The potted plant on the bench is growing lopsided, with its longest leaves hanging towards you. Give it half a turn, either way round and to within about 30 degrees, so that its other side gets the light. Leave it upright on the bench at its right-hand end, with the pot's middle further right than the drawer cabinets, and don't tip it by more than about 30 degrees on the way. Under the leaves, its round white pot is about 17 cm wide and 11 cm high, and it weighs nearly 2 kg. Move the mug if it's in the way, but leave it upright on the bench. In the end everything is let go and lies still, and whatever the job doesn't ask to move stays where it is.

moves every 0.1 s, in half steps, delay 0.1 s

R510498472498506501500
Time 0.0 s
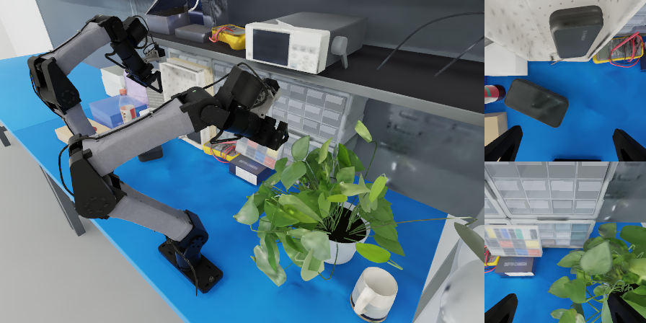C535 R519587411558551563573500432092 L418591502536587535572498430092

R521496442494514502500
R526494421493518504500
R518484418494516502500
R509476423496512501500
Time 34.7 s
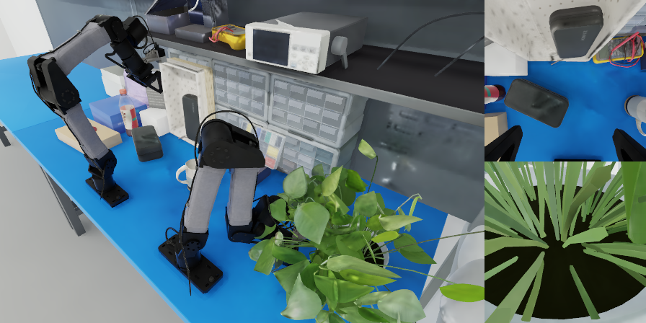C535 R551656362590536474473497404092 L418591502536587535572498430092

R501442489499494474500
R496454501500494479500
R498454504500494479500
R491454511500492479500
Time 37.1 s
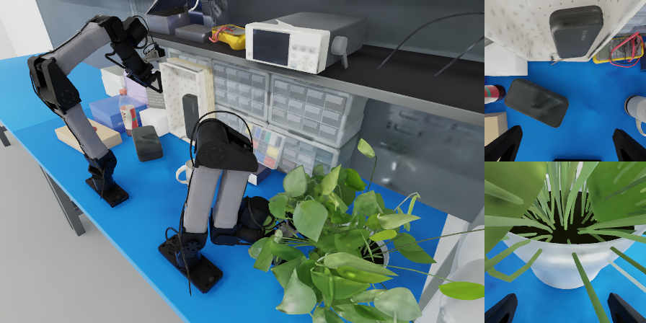C535 R543653364593531482481499402092 L418591502536587535572498430092

hold
hold
hold
hold
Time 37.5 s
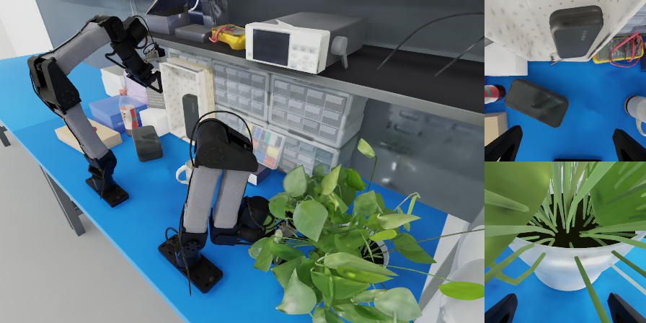C535 R543652364594530482482499402092 L418591502536587535572498430092

R498514494501500513500
R496528493501500526500
R491534489503500534500
R486546481503504543500
R483538475503518534500
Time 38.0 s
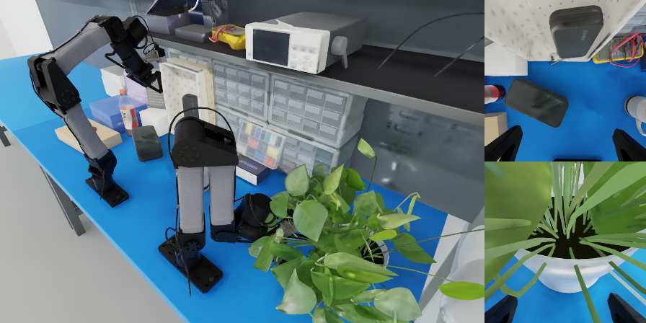C535 R544650364593534483482500402092 L418591502536587535572498430092

R483526472504532526500
R486516481503538513500
R491504484501542502500
R492498485500542494500
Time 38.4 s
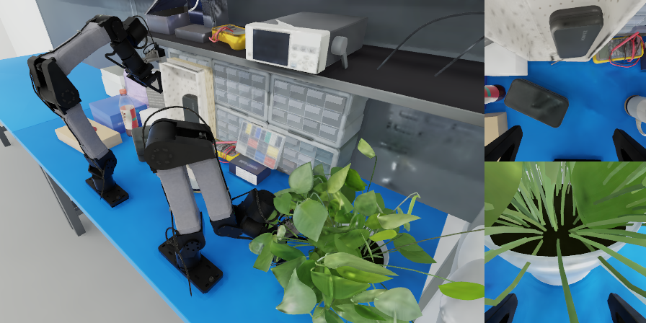C535 R542652363588541477475500403092 L418591502536587535572498430092

R496492480499546490500
R496502490495550491500
R498508501492552491500
R498518507490552498500
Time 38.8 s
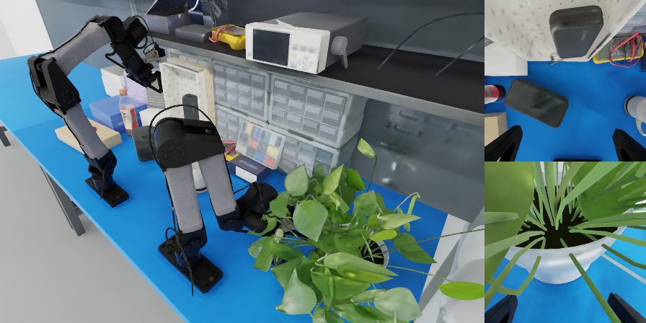C535 R542652365585538465462500408092 L418591502536587535572498430092

R493520504490552506500
R490518495492548512500
R485520492492544518500
R478524484493540522500
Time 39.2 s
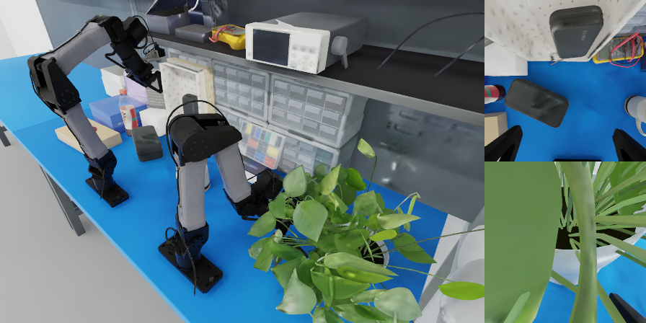C535 R546652372579538452447503415092 L418591502536587535572498430092

R476526484493538525500
R474522483493538525500
R474518483491536524500
R473512484491538524500
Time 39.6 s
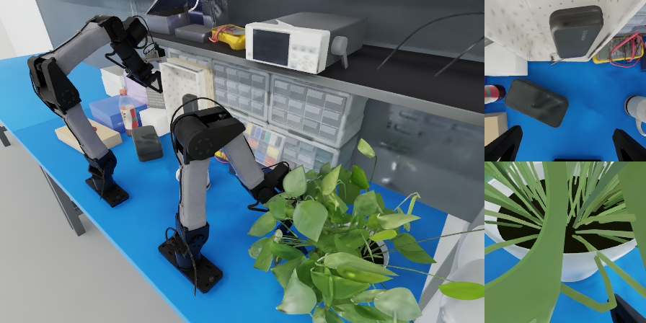C535 R548653374569546444436504424092 L418591502536587535572498430092

R474508483490538522500
R481504487492538521500
R485500489490538519500
R491500492489536518500
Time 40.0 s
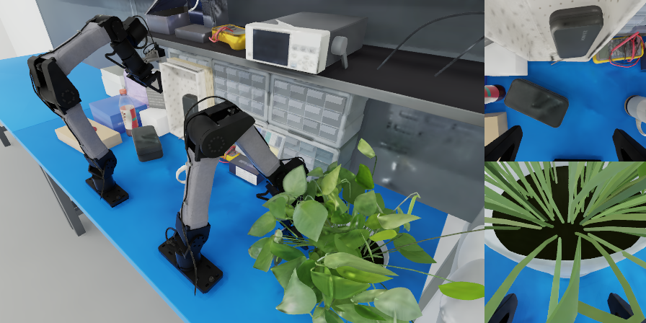C535 R550653377557553438424506435092 L418591502536587535572498430092

R495502494489534518500
R496504495489532518500
R495506494489530518500
R485506486486524518500
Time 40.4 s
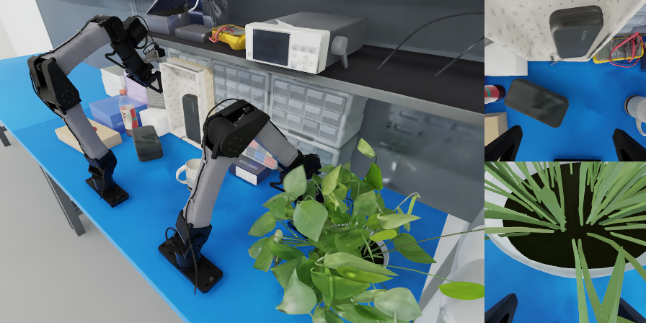C535 R556653380547556432415508448092 L418591502536587535572498430092

R482506476485526519500
R482504468485528519500
R486502469485526519500
R483502462483524520500
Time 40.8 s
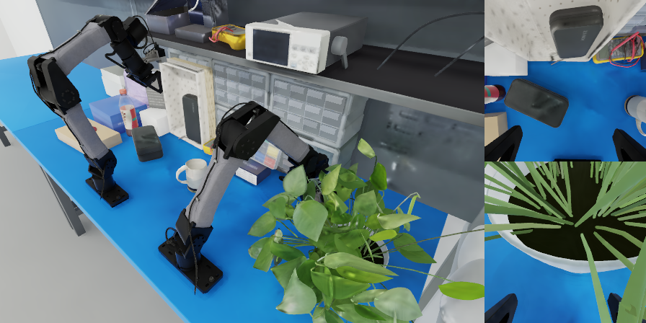C535 R559653383539558429410510458092 L418591502536587535572498430092

R480502456482522521500
R480502456482522521500
R482502458482520521500
R479500460482518521500
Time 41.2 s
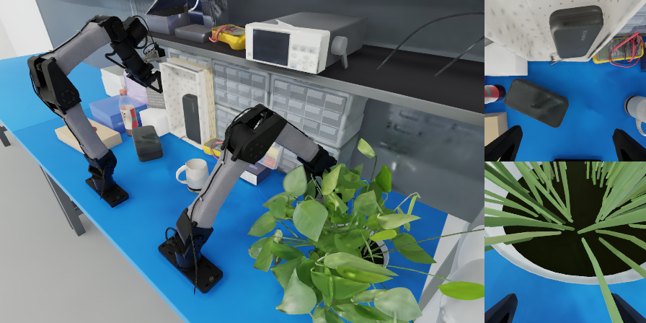C535 R561653381532559426406510467092 L418591502536587535572498430092

R474500464482512521500
R471500467482508521500
R471500470482506521500
R474500470483504520500
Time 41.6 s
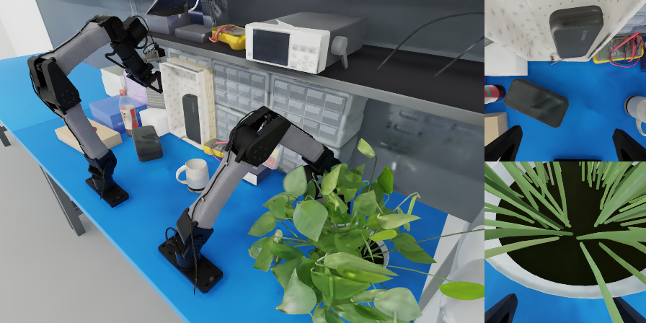C535 R561653380528559425404509472092 L418591502536587535572498430092

R475500471483504520500
R475498471482502519500
R477494477485500516500
R480490483486500512500
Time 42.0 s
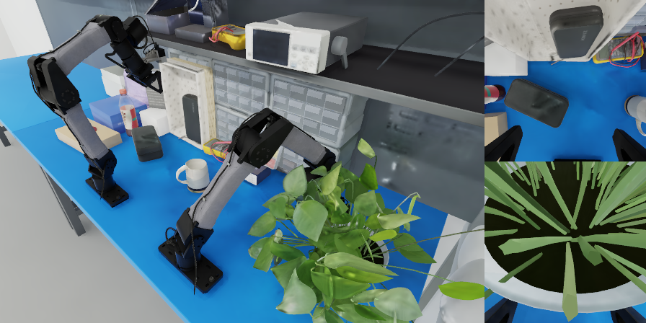C535 R560655378524559423404505474092 L418591502536587535572498430092

R485488486489500509500
R491490489491500508500
R495494494494498505500
R497498497
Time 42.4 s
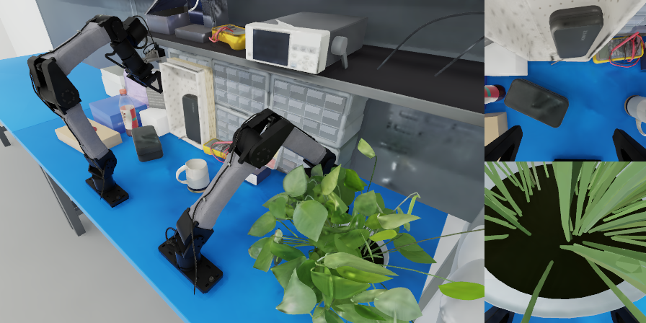C535 R558654377521556420403499474092 L418591502536587535572498430092

hold
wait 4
R495500483497500505500
R494496466494500508500
R492494457492500509500
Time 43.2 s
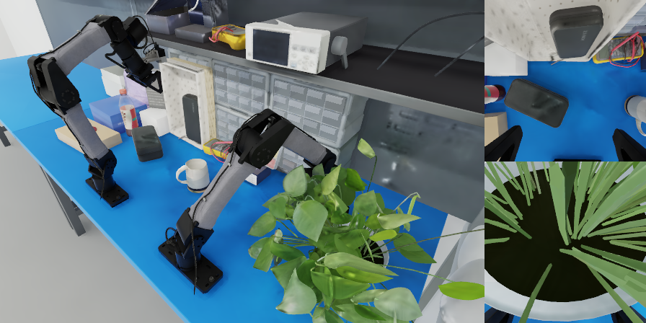C535 R558653376521555420404498474092 L418591502536587535572498430092

R493492461492500509500
R498488467494498505500
R495486461494500505500
R493484453493496504500
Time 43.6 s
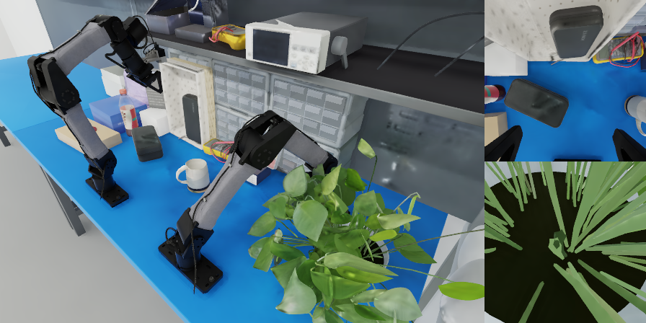C535 R558654372520553418404492472092 L418591502536587535572498430092

R491480444491494505500
R485476434490490504500
R477474425486488505500
R473472420484486503500
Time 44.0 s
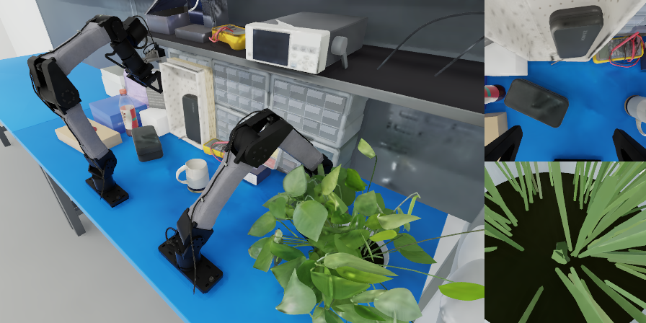C535 R558654371527553419407492464092 L418591502536587535572498430092

R475470420483486502500
R477468422482486497500
R478466423480488496500
R481464424481488490500
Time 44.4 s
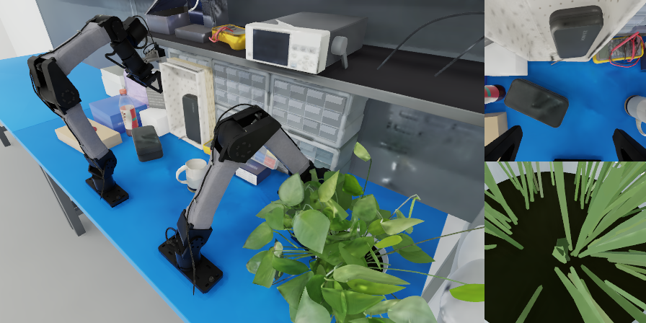C535 R554655367537552423413491452092 L418591502536587535572499430092

R484460427479490489500
R486458427481492485500
R489456430481496482500
R490452431483498478500
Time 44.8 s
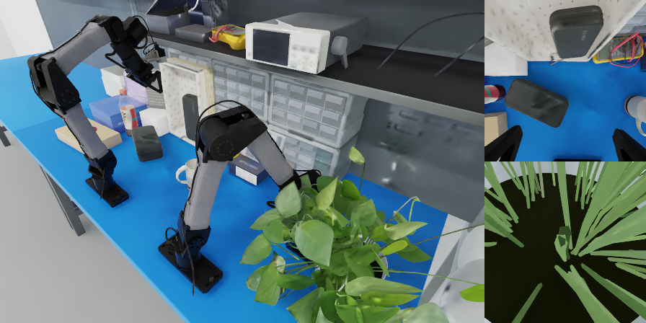C535 R551655362547550427420490441092 L418591502536587535572499430092

R493450432483500475500
R496448432483502472500
R496444432484502469500
R496444432485504468500
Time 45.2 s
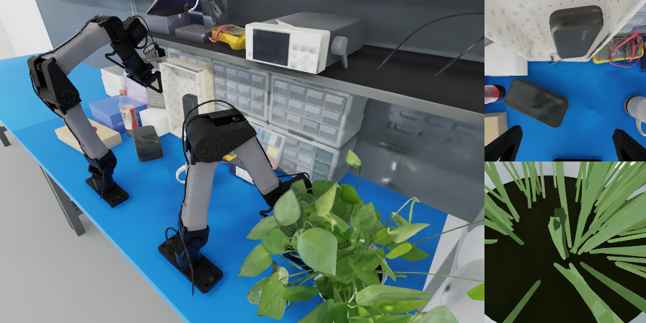C535 R549655359556547432427491433092 L418591502536587535572499430092

R493442432485506468500
R492446430485508468500
R488448428488510468500
R485450425488512468500
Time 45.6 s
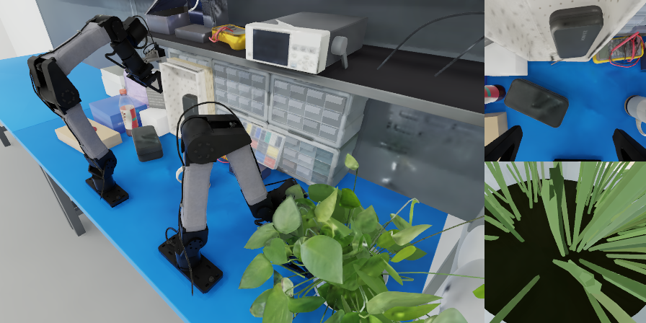C535 R548655356564543437433491426092 L418591502536587535572499430092

R482452422488512471500
R484448421488510468500
R488444420487510467500
R495442422488510465500
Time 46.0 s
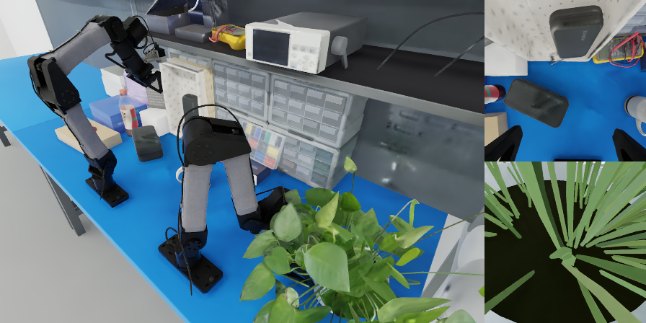C535 R546656352572541443440493420092 L418591502536587535572499430092

R501436425488508462500
R501434428490512464500
R499430429490516464500
R498442459493510471500
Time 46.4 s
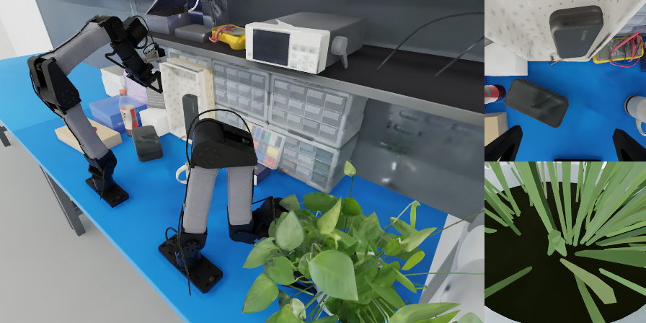C535 R546656349578538450448495415092 L418591502536587535572499430092

R501450480496504474500
R502458493499500477500
R495460504501500477500
R494460511501498477500
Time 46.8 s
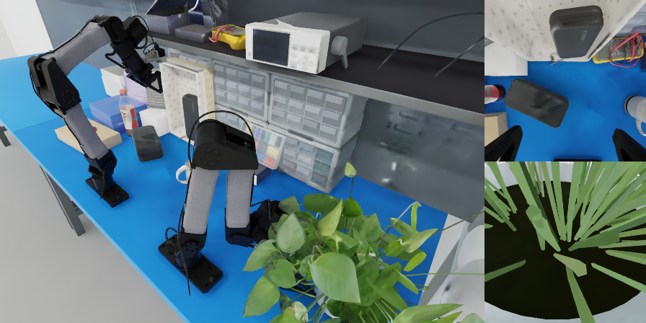C535 R545657348578538451449493414092 L418591502536587535572499430092

R496458520503496476500
R503452524504494475500
R508450530508492472500
R509448529509492471500
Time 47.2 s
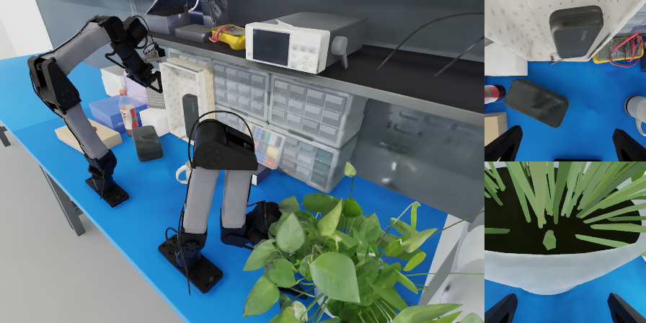C535 R540659348576539449448490415092 L418591502536587535572499430092

R509448529509492471500
R509448529509492471500
R512448526509492471500
R517448522509494471500
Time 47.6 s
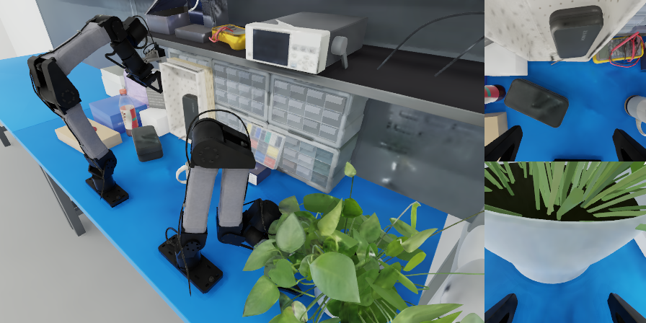C535 R538659349577540450450489414092 L418591502536587535572499430092

R521446518509494471500
R524446519509494471500
R523448517509494471500
R521452518509494471500
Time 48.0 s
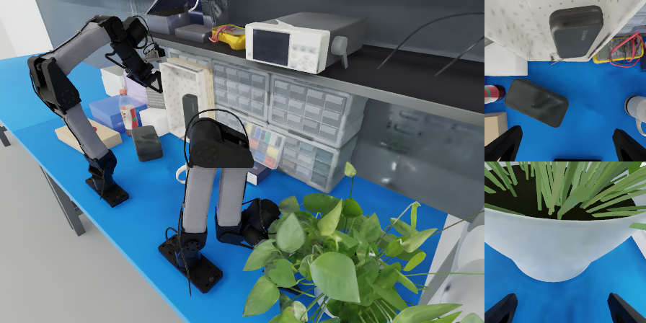C535 R538658350577539450450490414092 L418591502536587535572499430092

R520456517509494474500
R519460513507494478500
R516468510505496482500
R512480508504496489500
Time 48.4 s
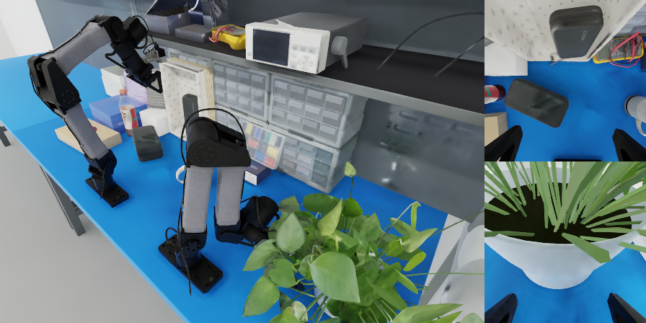C535 R539654351581534452450496414092 L418591502536587535572499430092

R507492508503496495500
R502500506
R501502504
R500504503
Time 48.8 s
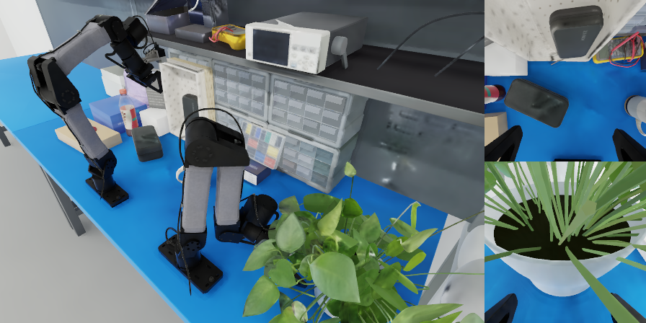C535 R540652352583531453451499413092 L418591502536587535572499430092

R500504500
R500504500
R499504498
R499504498
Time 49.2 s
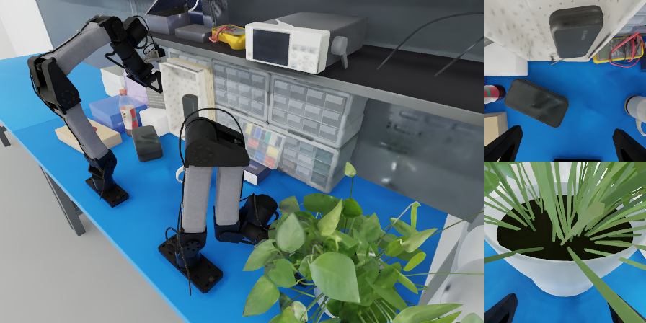C535 R541652352583531454451500413092 L418591502536587535572499430092

R499504498
R499504498
R499504498
hold
R497516500502500514500
R494530500505500527500
R489536499509498535500
R486538499513500539500
R483534505513494542500
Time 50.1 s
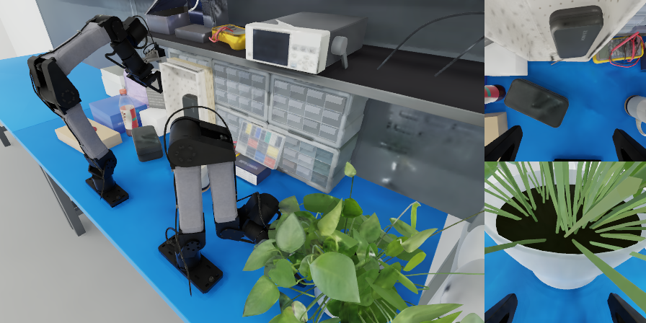C535 R540654353581539456453498412092 L418591502536587535572499430092

R484524509513490539500
R485512510509482529500
R488508508507476520500
R490506506503470513500
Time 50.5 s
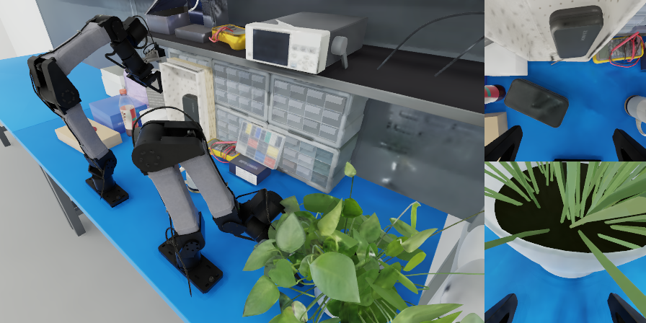C535 R539655354577552463458498409092 L418591502536587535572499430092

R491498508501466507500
R487496503501460504500
R483496496500456503500
R486494491497454500500
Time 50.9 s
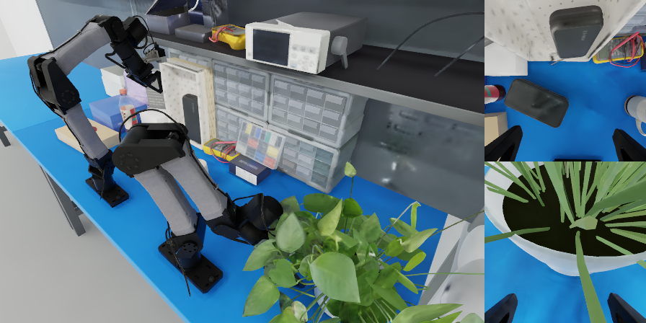C535 R537654353581554475470500405092 L418591502536587535572499430092

R492494497496450498500
R496490501495446494500
R500486503494444490500
R503480500493444483500
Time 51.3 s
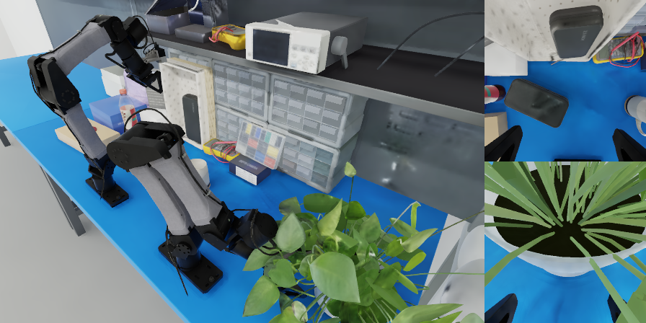C535 R536653347584552487485500401092 L418591502536587535572499430092

R507478499490442477500
R510470494491444468500
R516460488490444461500
R518462487494446460500
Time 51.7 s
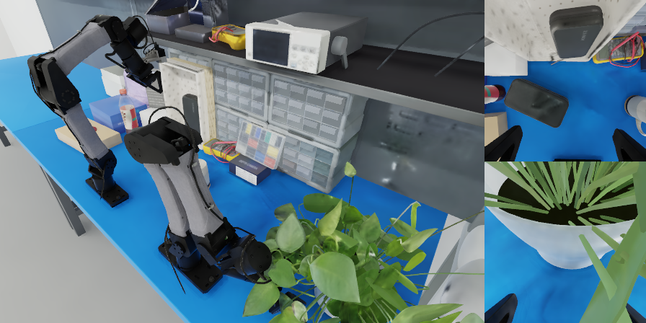C535 R533656344587549505504503400092 L418591502536587535572499430092

R515470487495448461500
R512478484499452472500
R508484479500456479500
R510484478499462487500
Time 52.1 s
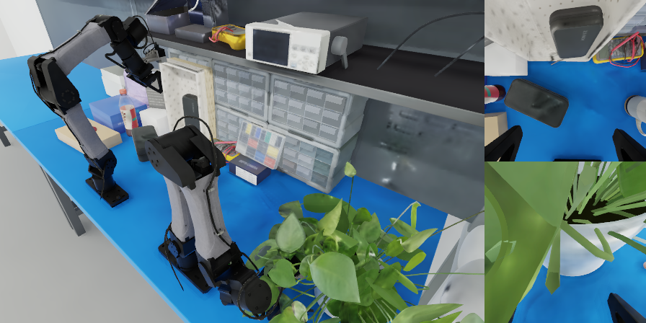C535 R534655340590539520520504402092 L418591502536587535572499430092

R505492482503468495500
R505496490506470500500
R505496490505472503500
R500496500507478502500
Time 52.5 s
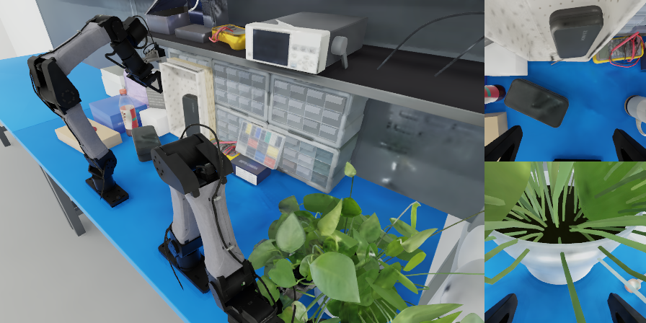C535 R538653333587537532536497407092 L418591502536587535572499430092

R499498508508478503500
R501500513511476504500
R506498510512476505500
R508496515511478504500
